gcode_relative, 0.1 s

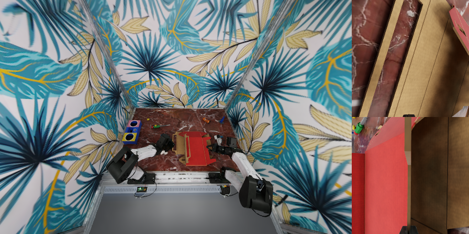R 210 -218 99, 43 70 -58, 0 -64 -77, 2. L 251 65 57, 41 -58 -70, 29 -65 70, 0. Camera -105 62 890, 63 -2 -78, -1 -100 2

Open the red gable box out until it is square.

T1 G91 G1 X0.0 Y0.0 Z0.0 A0.0 B0.0 C0.0 S0.0
T2 G91 G1 X1.4 Y-1.0 Z-2.8 A-0.4 B0.5 C0.3 S0.0
